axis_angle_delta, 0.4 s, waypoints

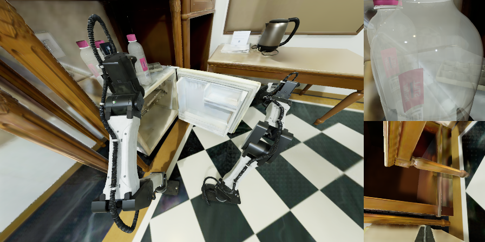R 521 -338 342, 88 43 -21, -5 -37 -93, 0. L 288 320 551, 67 74 0, 74 -67 -1, 58. Camera -91 -4 722, 65 12 -75, 12 -99 -6

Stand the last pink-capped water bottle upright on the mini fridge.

right position: 0.0 -1.1 -0.2; rotation: -0.36 0.04 -0.93 3.3
left position: 0.0 0.0 -1.9; rotation: -0.31 0.15 -0.94 1.9; gripper: 1.7
